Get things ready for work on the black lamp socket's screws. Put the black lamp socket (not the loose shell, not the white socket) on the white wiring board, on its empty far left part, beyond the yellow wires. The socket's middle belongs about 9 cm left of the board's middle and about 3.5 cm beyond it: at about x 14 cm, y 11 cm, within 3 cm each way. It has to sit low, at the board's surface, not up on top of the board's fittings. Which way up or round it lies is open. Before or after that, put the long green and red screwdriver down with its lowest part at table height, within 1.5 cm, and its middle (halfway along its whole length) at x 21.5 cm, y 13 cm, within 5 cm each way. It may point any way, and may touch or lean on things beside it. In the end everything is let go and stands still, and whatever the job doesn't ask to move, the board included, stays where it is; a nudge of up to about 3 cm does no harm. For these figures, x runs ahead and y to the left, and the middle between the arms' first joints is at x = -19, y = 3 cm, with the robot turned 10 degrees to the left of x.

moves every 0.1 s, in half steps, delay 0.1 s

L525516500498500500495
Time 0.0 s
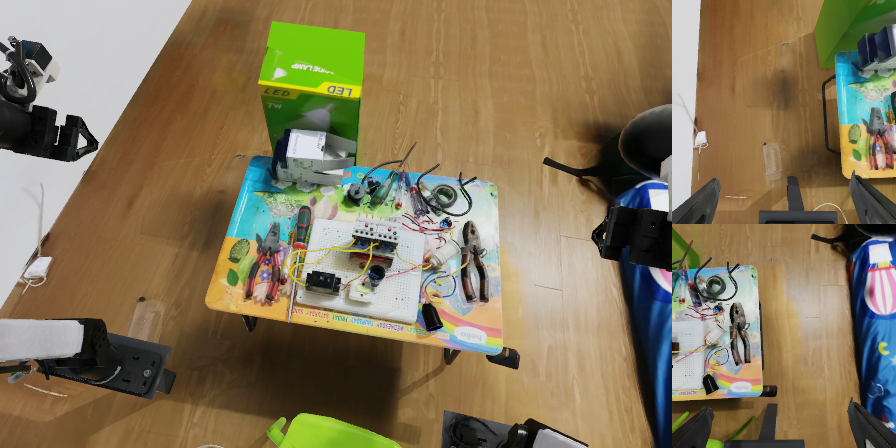C562 R598623307511587548598498481092 L395624348509587549598501481092

L550532502498500499495
L566542502498496499500
L545524497500490498500
L540520494501486498494
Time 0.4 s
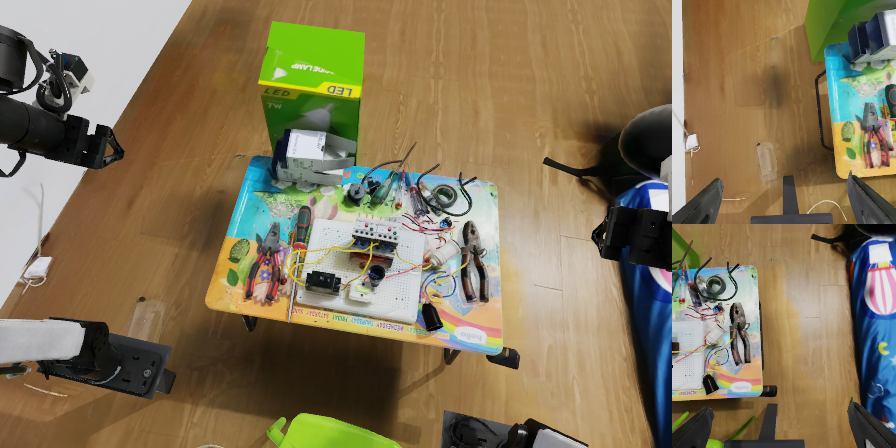C562 R598623307511587548598498481092 L404631348511589545597500476087

L547522499503486497494
L561534497499488496500
L541522498499486496500
L542524502499486496495
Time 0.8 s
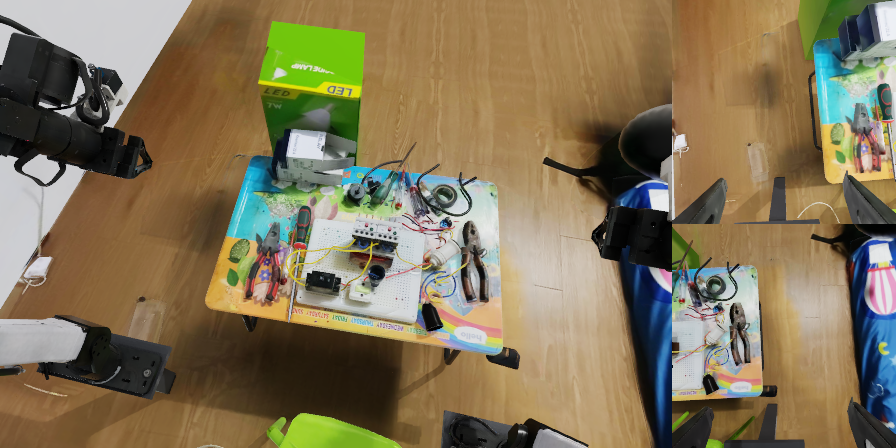C562 R598623307511587548598498481092 L413636348511589544597500477082

L551532506500486498495
L565546505498488499500
L542534504498488499500
L540534505498486499494
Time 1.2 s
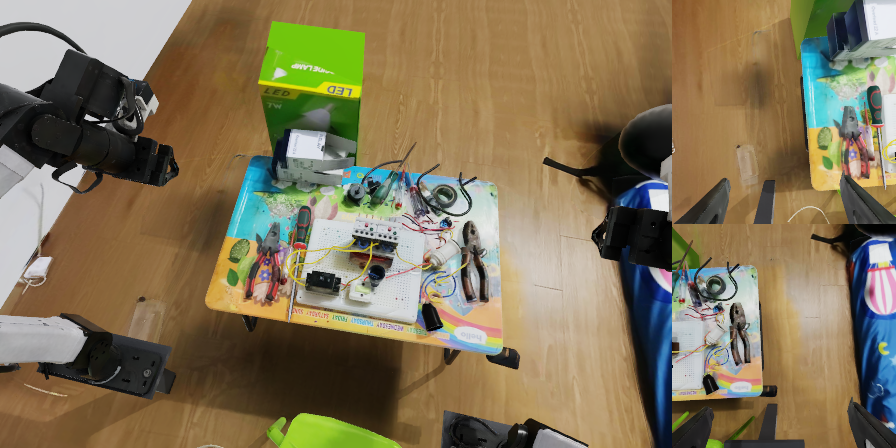C562 R598623307511587548598498481092 L423642348511590543597499478077

L551534506498488499494
L567544506496490499500
L545536506496488499500
L545534506498488499494
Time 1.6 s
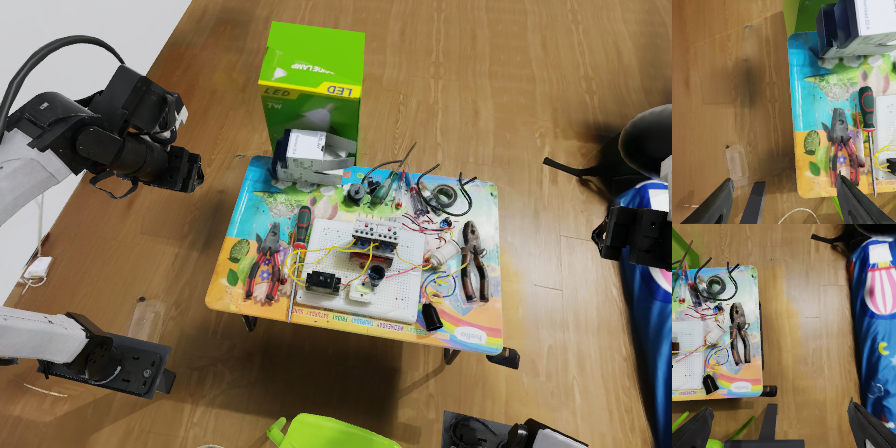C562 R598623307511587548598498481092 L433648348510591541598498479072

L551534506500488498494
L567544506498490499500
L544538504498490499500
L544536504498488499495
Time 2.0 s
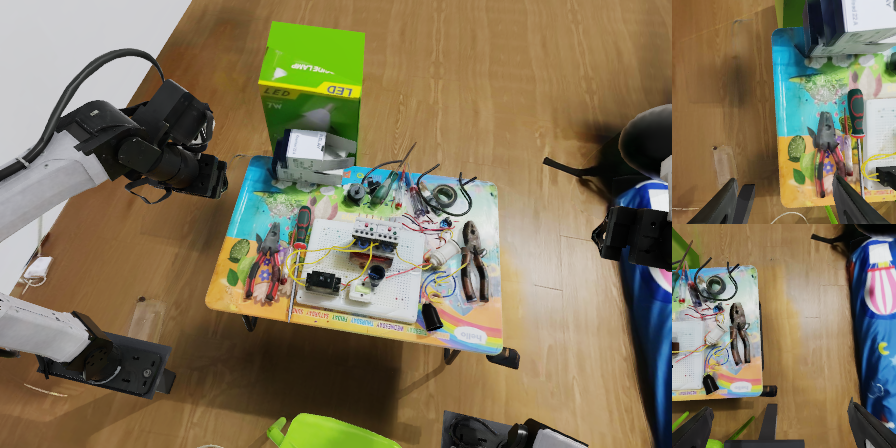C562 R598623307511587548598498481092 L442654348510591539598498480066

L553536506498488499495
L569544506498490499500
L551530508500490498500
L554520509501490496494
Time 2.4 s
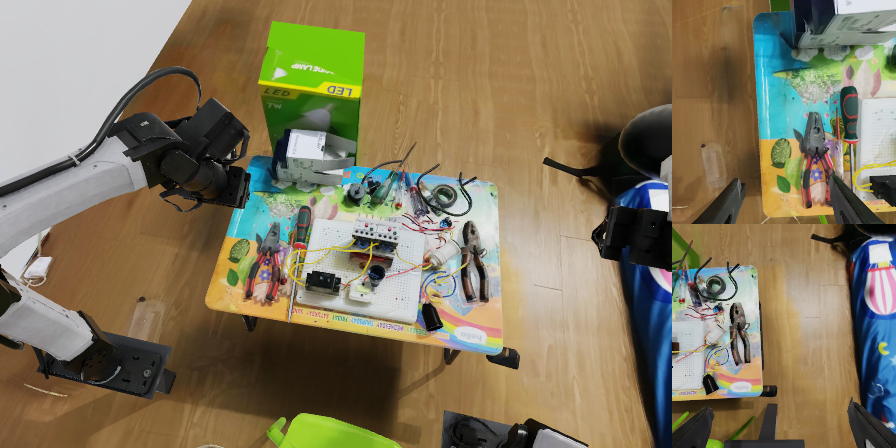C562 R598623307511587548598498481092 L451663347508593536598498482062

L563518513502490493494
L578526516502492493500
L559514514502492493500
L560514516504492493495
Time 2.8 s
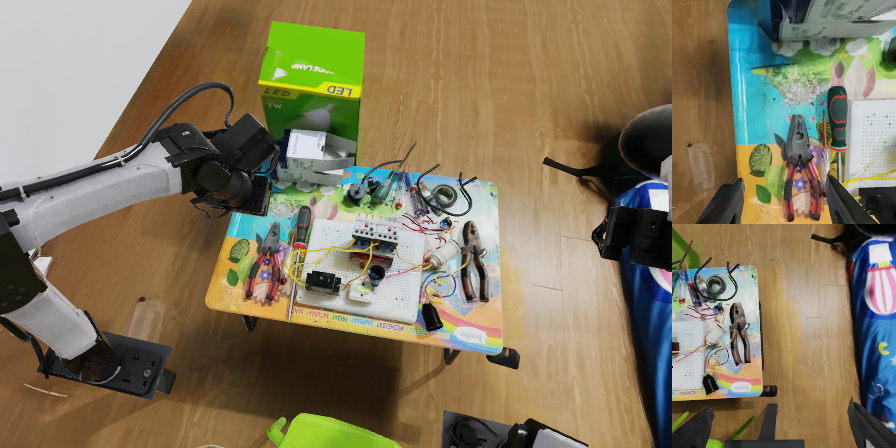C562 R598623307511587548598498481092 L459670347507594533598498483056

L567516521504492493495
L575526521504492493500
L558522517503492495500
L544518520505492495500
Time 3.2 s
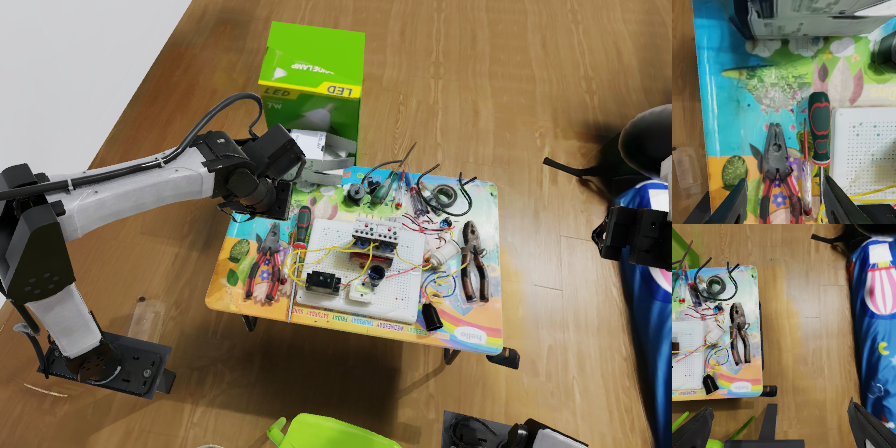C562 R598623307511587548598498481092 L469678348507595532599498484052

L539512525506492492500
L537514526506494492500
L532514521505496495500
L529508520505496495500
